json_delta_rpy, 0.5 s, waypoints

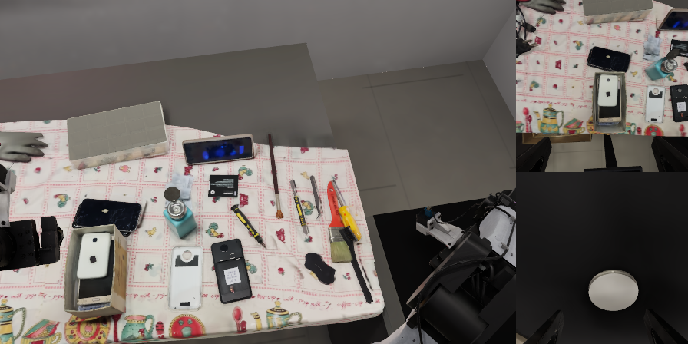R 190 -496 41, -3 3 -100, 48 -87 -4, 75. L 279 267 304, 45 -3 -89, -4 -100 1, 95. Camera -9 -51 958, 47 -8 -88, -16 -99 0

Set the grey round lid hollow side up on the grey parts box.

{"right": {"position": {"x": 5.4, "y": -6.6, "z": -30.4}, "rotation": {"roll": -0.9, "pitch": -1.0, "yaw": 1.0}, "grip": 0.79}}
